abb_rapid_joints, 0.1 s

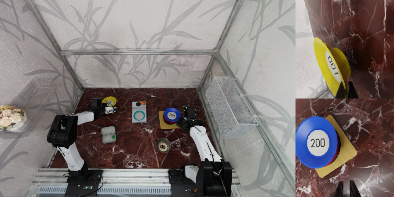R joints 0 70 48 -40 0 34, 296 -310 122, 47 -1 -88, -51 -82 -27, 12. L joints -5 109 58 8 0 90, 482 265 54, 72 -6 -69, -68 6 -73, 4. Camera -107 -85 905, 63 1 -78, 1 -100 -1
T_ROB_R: MoveAbsJ [-0.2,70.1,48.2,-39.9,-0.1,33.8], vmax, fine, tool0;
T_ROB_R: g_MoveTo 12.1;
T_ROB_L: MoveAbsJ [-5.1,109.0,58.1,8.0,-0.2,90.1], vmax, fine, tool0;
T_ROB_L: g_MoveTo 3.5;

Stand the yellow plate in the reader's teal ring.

T_ROB_R: g_MoveTo 11.7;
T_ROB_L: MoveAbsJ [-5.1,107.4,59.2,7.4,0.4,90.2], vmax, fine, tool0;
T_ROB_L: g_MoveTo 0.0;
